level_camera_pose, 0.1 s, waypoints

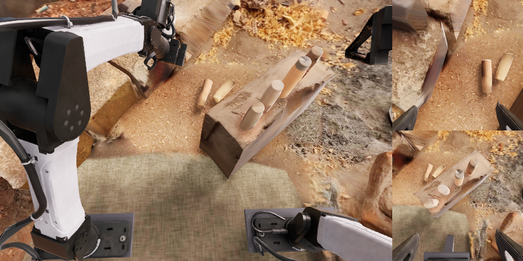R 286 242 226, -1 88 48, 100 -1 3, 92. L -85 530 472, 14 85 52, 97 -1 -26, 92. Camera 784, 1 93 37, 100 -1 0
R571560307499588548600499503092 L479632368514585552597499474092

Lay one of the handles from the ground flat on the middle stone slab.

L494655365513586550597500476092
